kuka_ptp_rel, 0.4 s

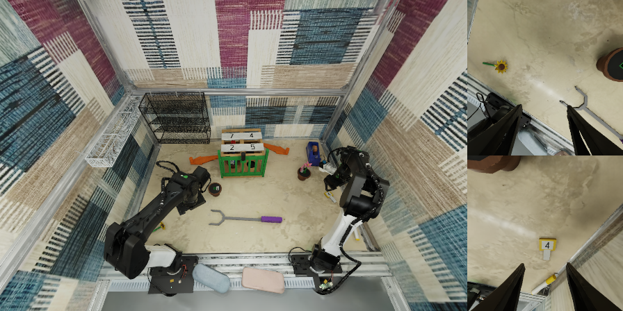R joints -25 113 90 -69 1 -50, 329 -463 75, -4 -1 -100, 42 -91 -1, 62. L joints -28 77 65 -78 -13 -60, 208 238 140, 10 20 -97, 55 -83 -12, 66. Camera -124 30 897, 64 1 -77, -1 -100 -2

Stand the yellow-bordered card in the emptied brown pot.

R: PTP_REL {A1 0.03, A2 -0.23, A3 -0.17, A4 0.15, A5 -0.24, A6 -0.14}
R: GRIP(62.5)
L: PTP_REL {A1 4.94, A2 -9.72, A3 -4.48, A4 -4.46, A5 1.87, A6 20.69}
L: GRIP(51.2)
